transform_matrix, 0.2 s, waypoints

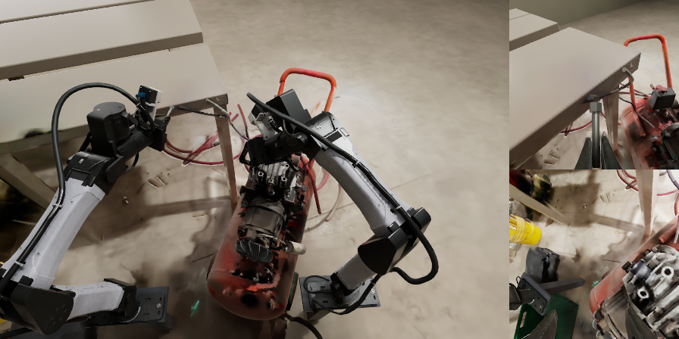R 292 -64 765, 31 57 -76, 43 -80 -42, 57. L 388 157 824, 85 -40 -34, -45 -88 -11, 6. Camera -150 -43 1363, 56 -4 -83, -6 -100 0
right matrix: 0.849 0.426 0.312 0.292 0.193 -0.800 0.568 -0.064 0.492 -0.422 -0.761 0.765; gripper: 0.057
left matrix: 0.255 -0.454 0.854 0.388 -0.250 -0.884 -0.395 0.157 0.934 -0.113 -0.339 0.824; gripper: 0.006

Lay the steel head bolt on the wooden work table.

right matrix: 0.872 0.281 0.401 0.297 0.096 -0.901 0.422 -0.079 0.480 -0.330 -0.813 0.757
left matrix: 0.353 -0.349 0.868 0.418 -0.192 -0.935 -0.298 0.190 0.916 -0.062 -0.397 0.838; gripper: 0.000
